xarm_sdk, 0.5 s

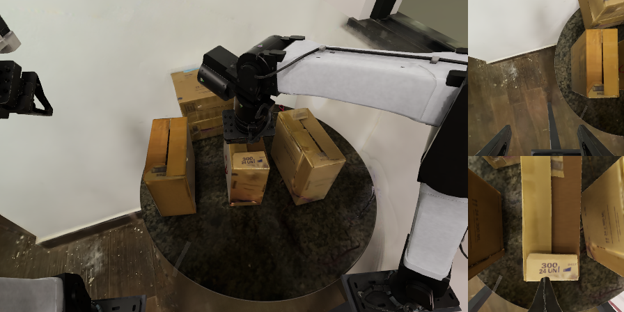R 317 -26 270, 37 -1 -93, 1 -100 1, 0. L 275 359 417, 44 1 -90, 0 -100 -1, 69. Camera -76 36 678, 64 -6 -76, -9 -100 0
right.set_servo_cartesian([317.4, -26.4, 270.0, 179.3, -21.5, 0.6])
right.set_gripper_position(0)
left.set_servo_cartesian([274.7, 358.6, 417.2, -179.3, -26.0, -0.5])
left.set_gripper_position(622)

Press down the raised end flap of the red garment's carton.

right.set_servo_cartesian([314.9, -47.9, 246.2, 179.4, -21.4, 0.6])
left.set_servo_cartesian([274.6, 358.5, 417.4, -179.3, -26.0, -0.5])
left.set_gripper_position(629)
